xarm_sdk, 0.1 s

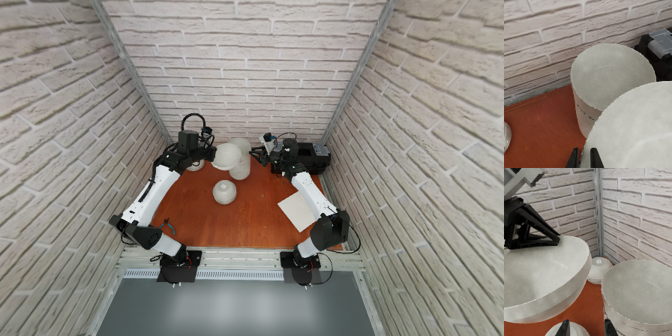R 398 -54 391, 42 90 -9, 90 -43 -8, 23. L 421 139 383, 80 -33 -49, -39 -92 0, 8. Camera -112 -50 877, 64 0 -77, 1 -100 1
right.set_servo_cartesian([397.7, -53.6, 391.1, -137.7, -83.3, 22.5])
right.set_gripper_position(208)
left.set_servo_cartesian([420.5, 139.2, 382.5, -179.4, -60.4, -23.2])
left.set_gripper_position(70)

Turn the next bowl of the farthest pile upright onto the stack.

right.set_servo_cartesian([407.0, -116.8, 388.0, 2.1, -84.8, -116.6])
right.set_gripper_position(219)
left.set_servo_cartesian([485.3, 126.7, 400.1, -182.5, -61.3, -14.8])
left.set_gripper_position(0)
